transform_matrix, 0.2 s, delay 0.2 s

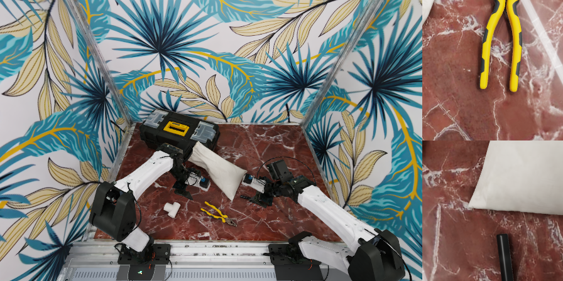R 213 -148 108, 21 48 -85, 93 -36 3, 65. L 216 106 132, -21 -45 -87, -91 42 1, 74. Camera -104 48 868, 63 -1 -78, 0 -100 2
right matrix: 0.296 0.931 0.214 0.213 0.798 -0.364 0.479 -0.148 0.524 0.029 -0.851 0.108; gripper: 0.065
left matrix: -0.359 -0.909 -0.210 0.216 -0.792 0.416 -0.447 0.106 0.494 0.006 -0.869 0.132; gripper: 0.074

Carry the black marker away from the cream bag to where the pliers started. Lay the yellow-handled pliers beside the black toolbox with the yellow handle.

right matrix: 0.233 0.966 0.110 0.207 0.842 -0.257 0.473 -0.225 0.486 -0.017 -0.874 0.106; gripper: 0.066
left matrix: -0.427 -0.869 -0.250 0.198 -0.757 0.495 -0.427 0.086 0.495 0.006 -0.869 0.132
